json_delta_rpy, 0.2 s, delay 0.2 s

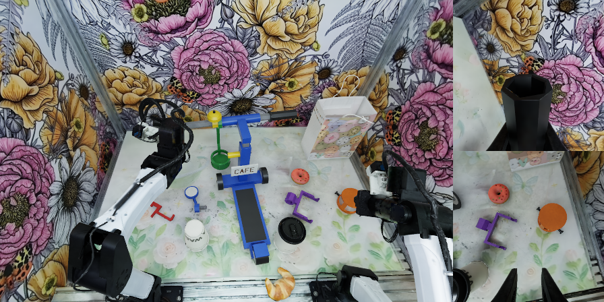R 203 -344 238, 57 -10 -81, -17 -98 -1, 26. L 468 248 312, 94 24 -24, 31 -32 90, 32. Camera -109 72 860, 64 -2 -77, -3 -100 0

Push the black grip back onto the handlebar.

{"left": {"position": {"x": 0.1, "y": -0.9, "z": -0.3}, "grip": 0.20}}
